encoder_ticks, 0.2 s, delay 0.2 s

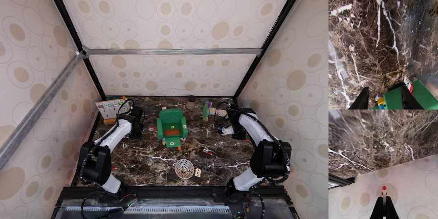R joints -3 93 75 -73 32 -72, 276 -405 142, -5 -52 -85, 94 -31 13, 3. L joints -17 91 66 -51 -1 -97, 320 215 104, 25 -5 -97, 96 -14 26, 48. Camera -123 63 884, 64 -1 -77, -1 -100 1
2015,3111,2903,1213,2415,1232,3,1855,3081,2801,1471,2032,939,48

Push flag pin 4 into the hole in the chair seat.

2206,3058,3028,1148,2405,1560,0,2083,3024,2711,1292,2173,1236,48
